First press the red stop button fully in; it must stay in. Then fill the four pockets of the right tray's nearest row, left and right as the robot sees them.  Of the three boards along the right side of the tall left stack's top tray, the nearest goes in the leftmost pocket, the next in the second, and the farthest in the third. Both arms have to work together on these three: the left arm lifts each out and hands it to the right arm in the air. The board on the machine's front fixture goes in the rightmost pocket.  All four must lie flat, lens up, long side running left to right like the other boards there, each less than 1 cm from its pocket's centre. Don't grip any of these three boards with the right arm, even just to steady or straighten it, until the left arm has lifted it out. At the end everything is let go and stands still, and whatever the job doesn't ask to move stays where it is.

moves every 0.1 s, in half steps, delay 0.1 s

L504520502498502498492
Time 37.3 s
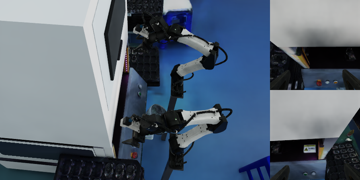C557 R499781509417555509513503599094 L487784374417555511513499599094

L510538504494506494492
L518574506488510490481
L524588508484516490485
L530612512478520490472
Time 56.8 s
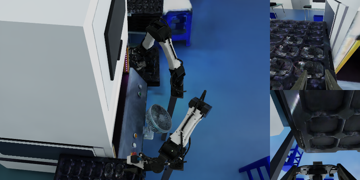C557 R529893541522597497507502600069 L486803340405530504503497600033

R502514520504492498500 L492476478494496506500
R504512514502494496500 L494478482496496506500
R508512510502496494500 L494478484496498506500
R508512508502496494500 L494480484496498506500
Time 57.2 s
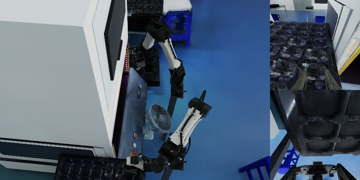C557 R528893543521598499505500600069 L485802339404529502501498600033

R508512504500496494500 L496484488
R508508502 L498490494
R504502502 L498496498
hold
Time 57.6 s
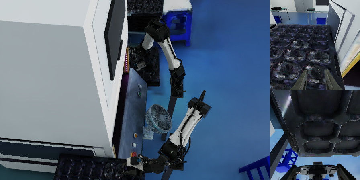C557 R529895543523597499503500600069 L485800337404527500500500600033

hold
hold
hold
R506516500500502500500 L488510504500506496500
R514532502 L476520508500510492500
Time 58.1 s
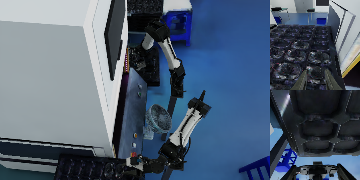C557 R529895543523597500503500600069 L484800337404527500500500600033

R518546504500504500500 L472526510500514490500
R520552506 L474528514498514490500
R510548506 L478526512498514490500
R502542506 L482528514498512490500
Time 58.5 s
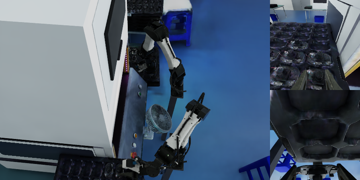C557 R533901543525597498505501600069 L481803336405530505504498600033

R496526506 L488524514498510492500
R494512508 L496520516500508492500
R494504506 L500516514500506494500
R496502504 L500514514500506494500
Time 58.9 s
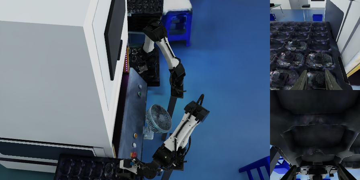C557 R533905544524597498505500600069 L479804336405532507507500600033

L500516514502504494500
L500516514502504494500
L500514512502504494500
L502514508
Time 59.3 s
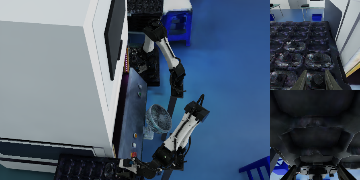C557 R532906544523597499505500600069 L479805337406532508509500600033

L502510504
L500504502
hold
hold
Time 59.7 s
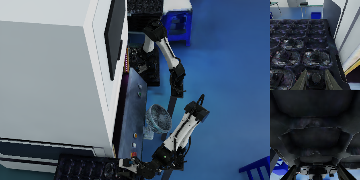C557 R532906545523597499505499600069 L479806338406534509510500600033

hold
hold
R502500498500500500514 L500500498500498500475
R502500498500500500507 L500500498500498500475
L500500498500500500489
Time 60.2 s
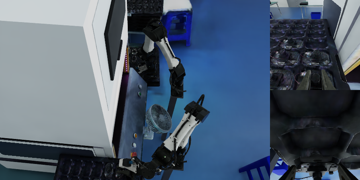C557 R532906545523597499505499600075 L479806338407534509510499600017

L500500498500500500495
R502500496 L500500498500500500495
R502500496 L500500500500500500495
R502500496
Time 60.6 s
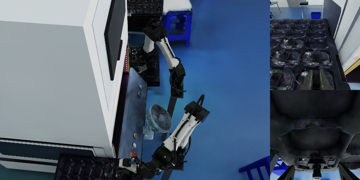C557 R532906545523597500505499600076 L479806338407534509510499600013

R502480498 L500482500
R500460500 L500464498
R498436498500502500500 L502448506
R494412502500506502500 L506444514500502502490
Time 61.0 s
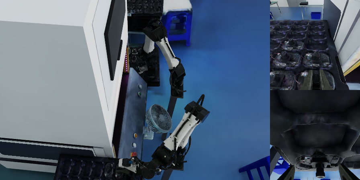C557 R533904543524597499505500600076 L478802337406534509510500600013

R492384490500516502500 L518462550502512500490
R496370472498526500500 L528472584502522500504
R500350450494538498500 L537476628500534502500
R498338436492546496500 L545480658500544502500
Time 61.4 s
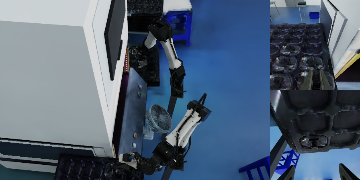C557 R531886545521598502513495599076 L480797345407535515516500599013

R497336412488550496506 L549500678502550502490
R495338396486554496506 L553524682506552498490
R491350374486558498505 L551550678508550494504
R487358360486560498500 L547560668508548494500
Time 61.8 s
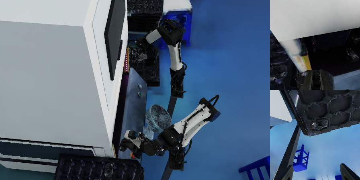C557 R529864535521598499533494594081 L487796374414533540543503590013

R487374342486562498500 L543566658506544494500
R487386334486562498500 L537566646504538494500
R487394330488566498505 L533558638502534500490
R487396330488568498505 L531548630502530504504
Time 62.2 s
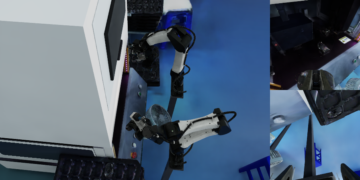C557 R525848514519598494551496586084 L496808403434537565570498571013

R485402330490570498505 L539540622504528508500
R483408330490572498500 L547532618506526512500
R481418328490574496500 L557526614508526514490
R479426330490576496500 L563520610510524514490
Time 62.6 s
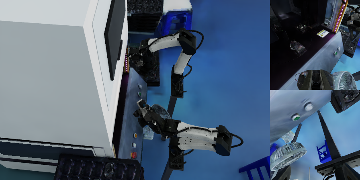C557 R520837489515598489568497573089 L509819426455541580586497550014

R477434334490574496500 L553510594510520512504
R475440338490574494500 L544506584512514512500
R483454358490566492505 L522502562512506510500
R487464376490558494505 L512496546514502510490
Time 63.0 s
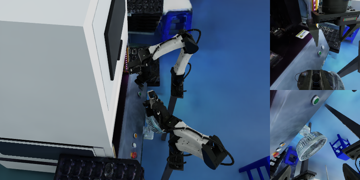C557 R516831467511598486582499557090 L520823440469541586594498534014

R499474396490544496500 L496482524516496510490
R505476404490532500500 L490474510516494510504
R508480416490524500500 L490476504514494508500
R508480426490518500500 L492484502512494506500
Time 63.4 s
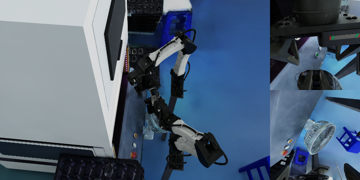C557 R518830452511598485591496542093 L522824445470539587594500533014

R502480448490514502500 L494486500510496504490
R496478464488512502500 L496488500510496504490
R494478474488510502500 L496488500508496504504
R494478476490506502500 L496488500508498504500
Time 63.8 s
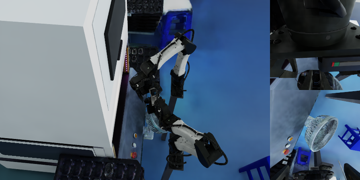C557 R519830448511598485592496539093 L521824445469538587594499534014

R496478478490504502500 L498486502506498504490
R496478478490504502500 L500490500
R498482480490502502500 L500496500502500500504
R502488486492502500500
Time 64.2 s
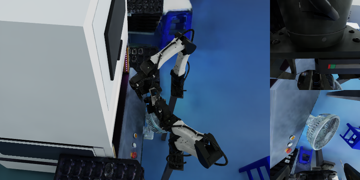C557 R518828447510598482593498537093 L521822445467534588594500535014

R502492490 L500504500498500498490
R500494496 L500506500
R500494498 L500504500498500498504
L500504500
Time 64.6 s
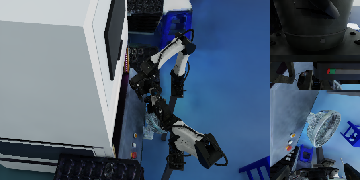C557 R518828446510597480593497536093 L521822445467534588594500535014

L500504500498500498490
L500504500
L500504500498500500504
L500504500
